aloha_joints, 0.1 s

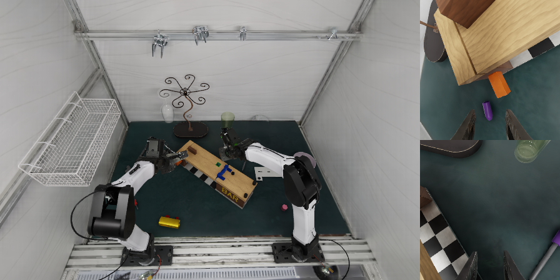R joints 36 116 90 -31 10 16, 441 -40 102, 53 15 -83, 27 -96 -1, 29. L joints -5 89 54 -18 9 65, 393 238 102, 58 -22 -79, -80 -33 -50, 34. Camera -135 66 887, 64 -2 -76, -2 -100 1
[-0.095, 1.550, 0.949, -0.309, 0.155, 1.134, 0.36, 0.621, 2.027, 1.573, -0.547, 0.178, 0.280, 0.31]

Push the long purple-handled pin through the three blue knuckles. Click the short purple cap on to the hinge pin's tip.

[0.034, 1.821, 1.279, -0.712, 0.210, 1.025, 0.36, 0.548, 2.018, 1.548, -0.553, 0.290, 0.491, 0.31]
